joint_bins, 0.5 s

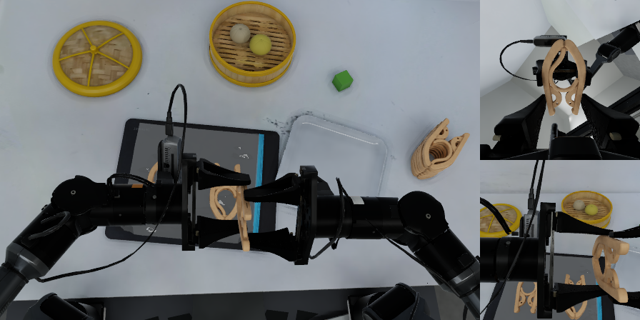R joints 30 55 -46 91 58 40, 123 -22 353, -1 100 2, -71 1 -70, 63. L joints -33 64 -46 -93 58 -31, 150 -7 325, 0 -100 -6, -72 4 -69, 69. Camera 3 26 901, 34 -6 -94, -3 -100 5

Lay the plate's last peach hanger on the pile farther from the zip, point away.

128 128 128 128 128 128 218 129 128 128 129 129 126 156
